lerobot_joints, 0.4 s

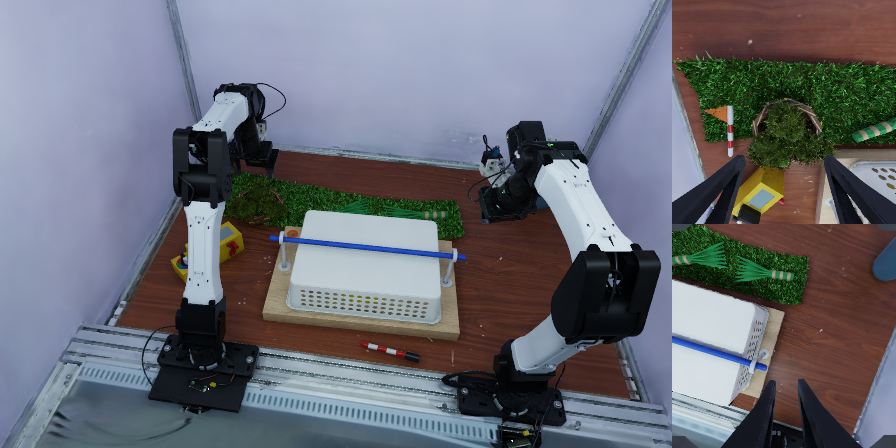R joints 10 76 78 -69 -5 -7, 285 -242 224, 38 14 -92, 31 -95 -1, 26. L joints 2 125 119 -74 0 1, 459 321 132, 17 0 -99, 1 -100 1, 84. Camera -440 -13 882, 70 9 -71, 15 -99 1
{"right_j1.pos": 9.6, "right_j2.pos": 76.1, "right_j3.pos": 78.1, "right_j4.pos": -68.6, "right_j5.pos": -4.8, "right_j6.pos": -7.1, "right_grip.pos": 28, "left_j1.pos": 2.0, "left_j2.pos": 125.4, "left_j3.pos": 118.5, "left_j4.pos": -73.8, "left_j5.pos": 0.0, "left_j6.pos": 1.4, "left_grip.pos": 90}

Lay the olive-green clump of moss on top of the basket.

{"right_j1.pos": 2.0, "right_j2.pos": 74.4, "right_j3.pos": 76.4, "right_j4.pos": -66.4, "right_j5.pos": 0.1, "right_j6.pos": 2.0, "right_grip.pos": 28, "left_j1.pos": 1.9, "left_j2.pos": 125.6, "left_j3.pos": 118.6, "left_j4.pos": -73.8, "left_j5.pos": -0.1, "left_j6.pos": 1.5, "left_grip.pos": 90}
